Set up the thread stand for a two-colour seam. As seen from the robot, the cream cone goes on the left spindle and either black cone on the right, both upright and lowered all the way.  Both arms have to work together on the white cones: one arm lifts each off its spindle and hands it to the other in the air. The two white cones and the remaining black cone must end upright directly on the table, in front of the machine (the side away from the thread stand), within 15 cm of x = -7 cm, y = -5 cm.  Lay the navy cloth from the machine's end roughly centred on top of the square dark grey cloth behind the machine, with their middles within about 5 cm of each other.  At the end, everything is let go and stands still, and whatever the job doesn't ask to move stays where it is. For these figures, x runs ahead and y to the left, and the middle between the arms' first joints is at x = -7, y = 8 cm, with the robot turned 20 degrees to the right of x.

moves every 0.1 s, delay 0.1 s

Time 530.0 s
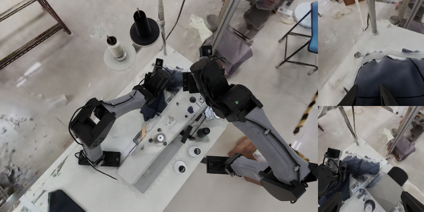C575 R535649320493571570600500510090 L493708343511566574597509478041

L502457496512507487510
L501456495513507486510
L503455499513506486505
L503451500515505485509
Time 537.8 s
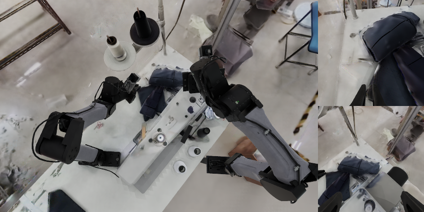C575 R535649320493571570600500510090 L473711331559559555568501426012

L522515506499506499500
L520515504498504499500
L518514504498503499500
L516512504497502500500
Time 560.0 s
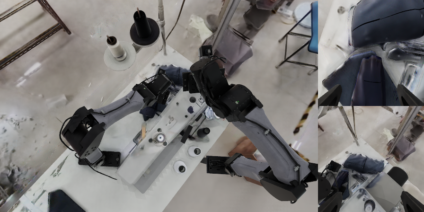C575 R535649320493571570600500510090 L493707323508590544593509465088

L502447506504503495500
L502457505504503495500
L501465504504503495500
L502470504504503495500
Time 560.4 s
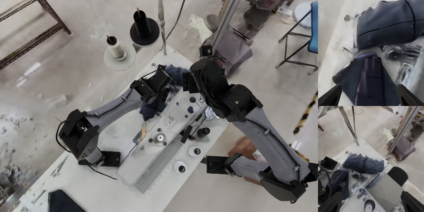C575 R535649320493571570600500510090 L493701324508590544593509464088

L503470505504502494500
L504470506505502494500
L505469507505502493500
L505472507505502494500
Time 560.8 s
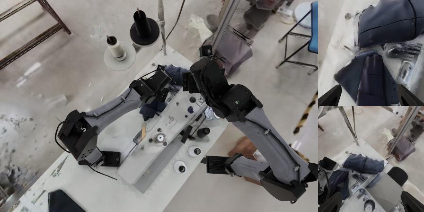C575 R535649320493571570600500510090 L492700324509590543593508464088

L505480505504502496500
L503493501
L501502499
L500503499
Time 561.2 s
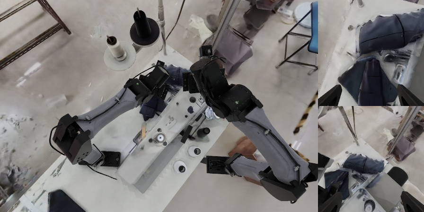C575 R535649320493571570600500510090 L494693325514587547593506463088

L500503499
L500503499
L500503499
L500503499
L500503500
L500503500
L500503500
L500503500
L499503500
L499503500
L500503500
L500503500
L500503500
L499503500
L499503500
L499503500
L500503500
L500502500
L500502500
L499502500
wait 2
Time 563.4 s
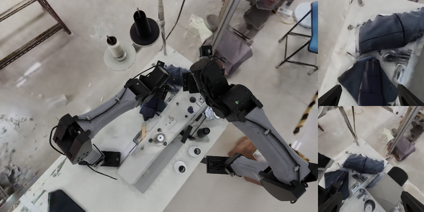C575 R535649320493571570600500510090 L494694325513587547593506462088

hold
hold
hold
hold
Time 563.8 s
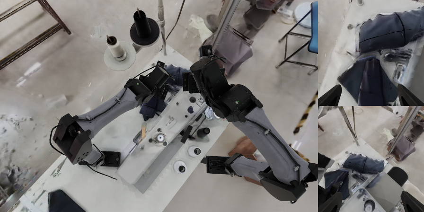C575 R535649320493571570600500510090 L493694325513588547592506462088

done
